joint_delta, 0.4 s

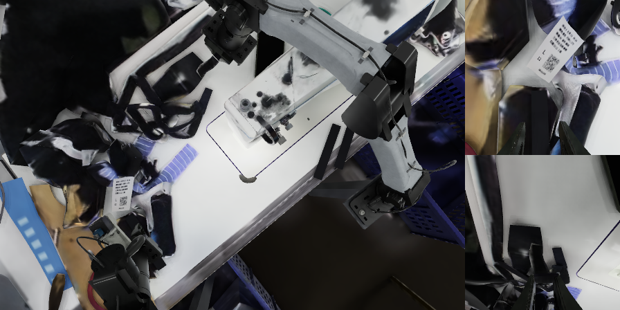R joints 13 136 129 -70 -10 87, 497 -169 114, 19 22 -96, -94 -25 -24, 20. L joints -18 71 32 -15 -6 -12, 294 233 75, 59 -7 -81, -7 -100 4, 36. Camera 236 -8 773, 9 -7 -99, -61 -80 0

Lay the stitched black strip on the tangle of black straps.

R450518408568475496488 L500500500500500500501
